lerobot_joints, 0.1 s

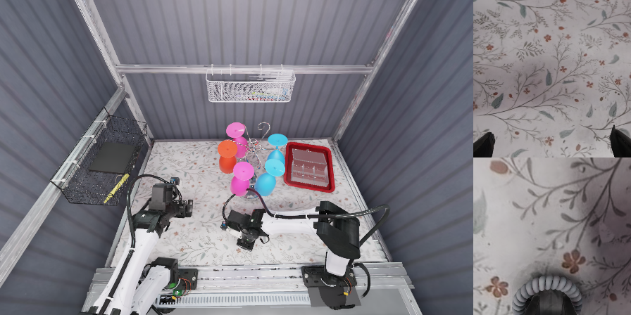R joints 68 105 63 -40 1 0, 134 17 12, 7 14 -99, 92 -38 1, 17. L joints -6 49 41 -45 0 0, 245 282 146, 62 -6 -78, -10 -100 0, 91. Camera -126 54 878, 64 -1 -77, -2 -100 0
{"right_j1.pos": 67.7, "right_j2.pos": 104.7, "right_j3.pos": 63.4, "right_j4.pos": -39.8, "right_j5.pos": 1.1, "right_j6.pos": 0.2, "right_grip.pos": 19, "left_j1.pos": -5.5, "left_j2.pos": 48.6, "left_j3.pos": 41.2, "left_j4.pos": -44.6, "left_j5.pos": 0.0, "left_j6.pos": 0.0, "left_grip.pos": 100}

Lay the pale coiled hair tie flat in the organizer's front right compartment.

{"right_j1.pos": 67.8, "right_j2.pos": 98.3, "right_j3.pos": 59.9, "right_j4.pos": -38.8, "right_j5.pos": 0.7, "right_j6.pos": -0.2, "right_grip.pos": 30, "left_j1.pos": -5.5, "left_j2.pos": 48.6, "left_j3.pos": 41.2, "left_j4.pos": -44.6, "left_j5.pos": 0.0, "left_j6.pos": 0.0, "left_grip.pos": 100}
